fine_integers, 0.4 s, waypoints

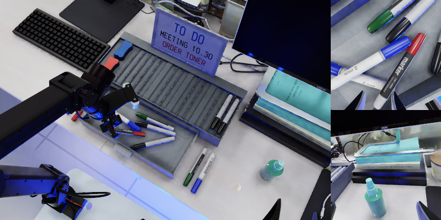R 241 -256 164, 98 19 -8, 18 -97 -17, 88. L 256 274 85, 22 -15 -96, -57 -82 0, 28. Camera 25 -26 867, 38 21 -90, 48 -88 0
24072,-25559,16442,-21370,-233,-19481,8760,25624,27431,8485,28987,-9028,3907,2808

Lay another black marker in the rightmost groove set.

24071,-25560,16452,-21356,-232,-19492,8760,24488,16942,8741,27721,-11855,3807,2854
